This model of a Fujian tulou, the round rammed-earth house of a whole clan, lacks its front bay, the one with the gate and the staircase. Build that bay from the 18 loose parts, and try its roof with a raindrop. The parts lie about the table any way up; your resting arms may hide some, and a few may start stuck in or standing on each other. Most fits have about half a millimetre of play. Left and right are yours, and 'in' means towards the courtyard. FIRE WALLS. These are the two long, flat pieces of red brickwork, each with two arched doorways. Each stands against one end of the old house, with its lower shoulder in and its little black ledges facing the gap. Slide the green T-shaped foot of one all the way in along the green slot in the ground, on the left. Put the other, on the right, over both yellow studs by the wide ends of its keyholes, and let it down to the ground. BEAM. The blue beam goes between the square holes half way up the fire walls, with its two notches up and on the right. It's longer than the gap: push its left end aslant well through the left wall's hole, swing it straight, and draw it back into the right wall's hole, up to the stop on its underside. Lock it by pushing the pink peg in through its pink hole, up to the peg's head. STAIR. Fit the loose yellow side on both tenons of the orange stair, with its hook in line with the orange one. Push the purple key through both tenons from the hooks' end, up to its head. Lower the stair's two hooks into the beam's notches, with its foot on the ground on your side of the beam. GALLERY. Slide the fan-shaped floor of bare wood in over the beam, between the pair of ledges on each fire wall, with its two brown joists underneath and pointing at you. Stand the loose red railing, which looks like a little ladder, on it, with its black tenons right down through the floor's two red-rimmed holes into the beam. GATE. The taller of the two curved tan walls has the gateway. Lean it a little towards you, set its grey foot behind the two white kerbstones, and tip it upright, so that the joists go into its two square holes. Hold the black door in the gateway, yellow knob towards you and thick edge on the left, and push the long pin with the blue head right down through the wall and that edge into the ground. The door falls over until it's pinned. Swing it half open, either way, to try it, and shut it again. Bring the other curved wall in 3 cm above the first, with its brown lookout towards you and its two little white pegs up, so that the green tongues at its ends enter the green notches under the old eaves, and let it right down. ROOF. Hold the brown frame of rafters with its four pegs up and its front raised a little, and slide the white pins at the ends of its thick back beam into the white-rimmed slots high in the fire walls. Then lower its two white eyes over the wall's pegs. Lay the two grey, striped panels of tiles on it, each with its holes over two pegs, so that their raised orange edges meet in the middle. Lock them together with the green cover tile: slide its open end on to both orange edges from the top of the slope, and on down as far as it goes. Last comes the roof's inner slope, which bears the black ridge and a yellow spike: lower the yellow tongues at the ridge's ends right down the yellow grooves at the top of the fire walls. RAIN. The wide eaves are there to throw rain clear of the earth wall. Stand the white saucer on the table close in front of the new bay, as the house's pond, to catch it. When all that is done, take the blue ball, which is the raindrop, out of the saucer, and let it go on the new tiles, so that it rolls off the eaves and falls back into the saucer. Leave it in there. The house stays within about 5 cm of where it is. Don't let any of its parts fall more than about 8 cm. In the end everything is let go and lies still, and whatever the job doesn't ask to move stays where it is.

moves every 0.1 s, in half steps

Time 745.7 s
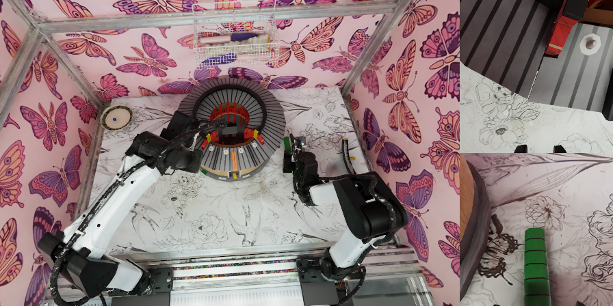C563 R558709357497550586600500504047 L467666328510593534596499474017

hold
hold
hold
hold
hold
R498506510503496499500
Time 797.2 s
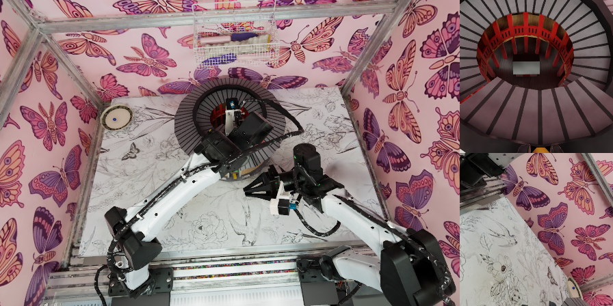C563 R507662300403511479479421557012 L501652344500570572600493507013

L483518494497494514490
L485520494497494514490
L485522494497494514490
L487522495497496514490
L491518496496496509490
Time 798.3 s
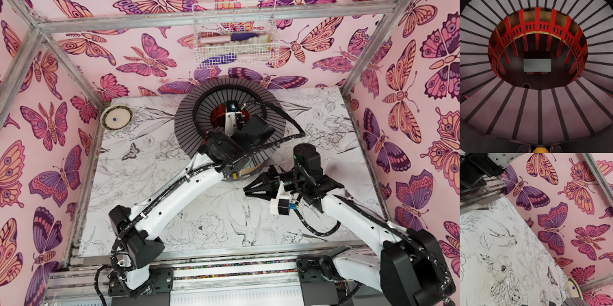C563 R507662300403511479479421557012 L499654344494570571600499510013

L496508505497500501490
L497510507
L499510508496500499490
L499510508
L499510508
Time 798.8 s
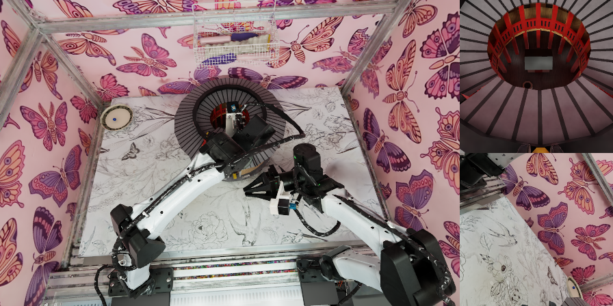C563 R507662301403511479479421557012 L499655344493571570600500510013

L499508508
L500506506
L500508506
L500508506
L500508504
L502504507
L502502507
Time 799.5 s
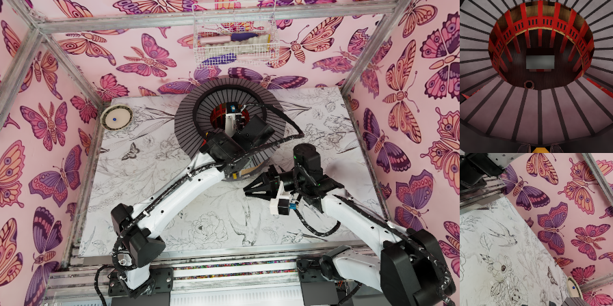C563 R507662301403511479479421557012 L499656344492571570599501510013

L502502505
L503502503
L504502500
hold
hold
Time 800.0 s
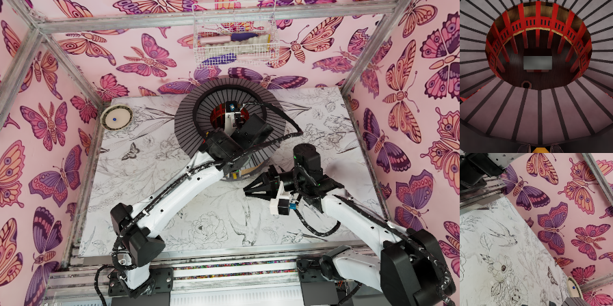C563 R507662300403511479479421557012 L499656345494572569599499510013

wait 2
L500502500
L499504502
L499506502
L499506502
L499506502
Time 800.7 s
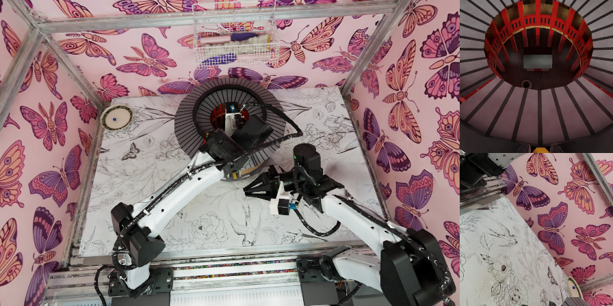C563 R507662300403511479479421557012 L499658345494572569600499510013

L499504502
L499502502
L497502501
L498502499
L498502499
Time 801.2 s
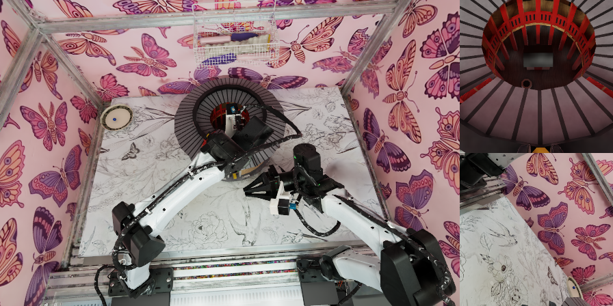C563 R507662300403511479479421557012 L499660345493572569600500510013

L498498499
L498498499
L498498499
L498496499
L498490499
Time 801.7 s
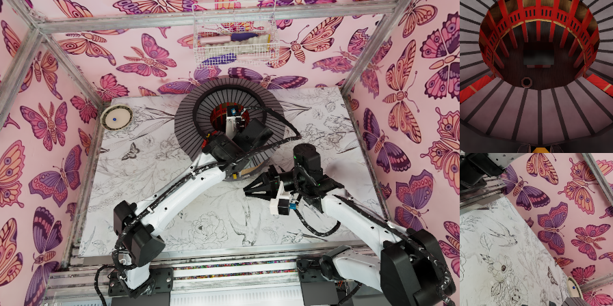C563 R507662300403511479479421557012 L499662345493573568600501510013

L498486499
L498484499
L498484499
L498484499
L498484499
L498484499
L498486499
L498486499
L498486499
L498486499
L498492499
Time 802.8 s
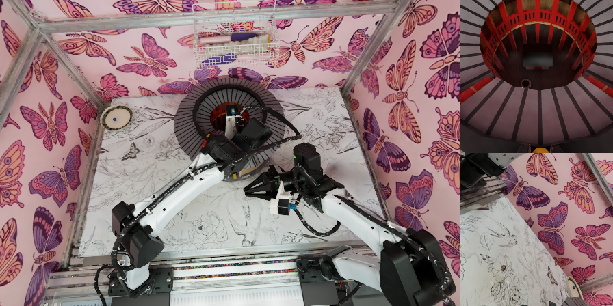C563 R507662300403511479479421557012 L499661345494572569600499510013

hold
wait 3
L500508500
L502512501500500500490
L502518501
L502520501
